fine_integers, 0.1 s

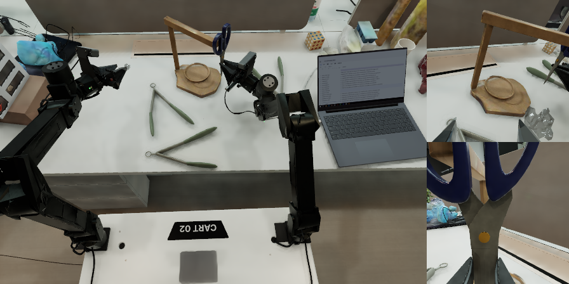R 563 -105 154, 60 76 23, 79 -61 -6, 19. L 464 229 244, 77 -60 -23, -54 -79 29, 46. Camera -138 -47 847, 48 -1 -88, -3 -100 0
56292,-10525,15425,-14558,-6510,-17939,1924,46406,22884,24387,20545,-3819,14726,4586

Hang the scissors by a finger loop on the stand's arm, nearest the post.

56855,-9827,14623,-14785,-6476,-17788,0,46414,22888,24380,20542,-3822,14732,4576
